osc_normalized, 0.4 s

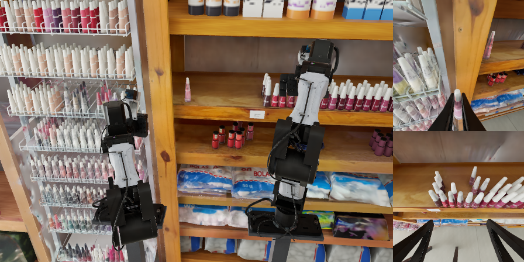R 278 -268 319, 85 3 -53, 2 -100 -2, 95. L 243 231 212, 97 -19 -15, -19 -98 1, 15. Camera -695 -38 749, 85 8 -53, 9 -100 0

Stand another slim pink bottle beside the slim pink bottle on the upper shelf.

[0.000, 0.000, 0.000, 0.000, 0.000, 0.000, -1.00, 0.026, -0.209, 0.226, 0.033, -0.057, 0.009, 0.98]
